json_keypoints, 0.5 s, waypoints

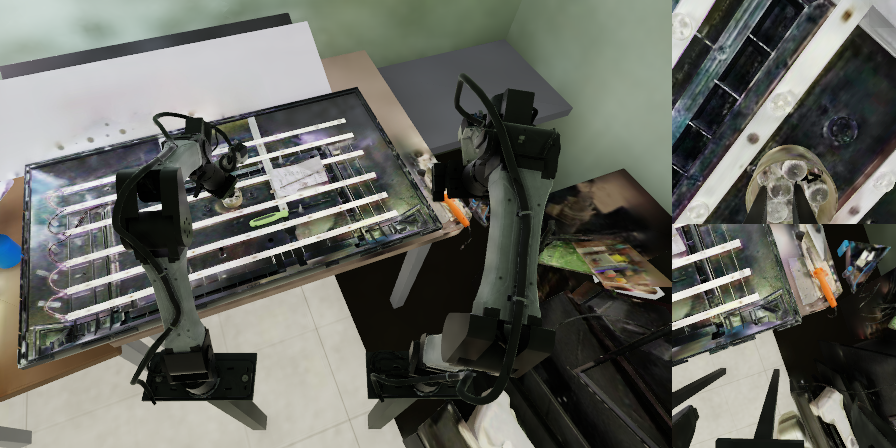R 273 -274 296, 43 0 -90, 2 -100 1, 92. L 463 233 32, 26 -18 -95, -56 -83 0, 14. Camera -171 -22 881, 53 -3 -85, -1 -100 2
{"right": {"points": [221.2, -274.1, 404.6, 272.1, -218.6, 295.7, 274.0, -330.4, 297.1]}, "left": {"points": [431.5, 254.0, 146.2, 453.0, 218.4, 32.3, 472.2, 246.8, 32.2]}}

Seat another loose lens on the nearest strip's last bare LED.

{"right": {"points": [221.3, -274.1, 404.8, 272.3, -218.6, 295.9, 274.1, -330.4, 297.2]}, "left": {"points": [434.8, 249.1, 189.4, 458.4, 215.0, 75.8, 475.2, 240.1, 75.7]}}
